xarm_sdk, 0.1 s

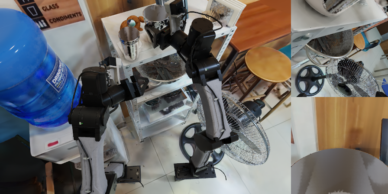R 427 -8 87, 79 61 6, 61 -79 1, 80. L 250 70 -25, 63 -65 -42, -25 -69 69, 81. Camera -83 47 458, 50 0 -87, -5 -100 -2
right.set_servo_cartesian([426.8, -8.5, 87.0, 12.3, -86.4, -154.5])
right.set_gripper_position(741)
left.set_servo_cartesian([250.4, 69.6, -24.8, 121.6, -36.4, 24.3])
left.set_gripper_position(748)

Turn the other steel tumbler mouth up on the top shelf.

right.set_servo_cartesian([431.1, 7.1, 75.3, 10.5, -86.5, -149.7])
right.set_gripper_position(363)
left.set_servo_cartesian([250.4, 69.6, -24.8, 121.8, -36.3, 24.2])
left.set_gripper_position(756)
